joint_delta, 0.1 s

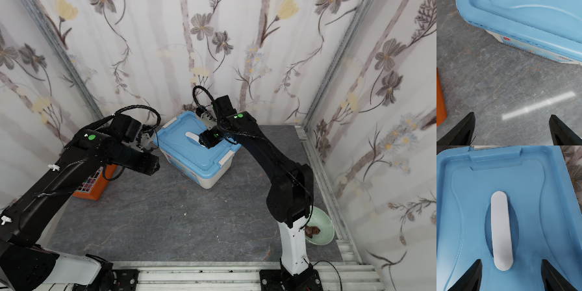R joints 27 120 118 -50 -13 -14, 466 -20 217, 42 48 -77, 73 -69 -3, 64. L joints -21 86 88 -67 0 0, 324 187 236, 39 -14 -91, -34 -94 -1, 82. Camera -57 -60 803, 63 -1 -77, 0 -100 1

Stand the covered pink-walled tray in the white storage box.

R481404428470526539520 L500500500500500500501
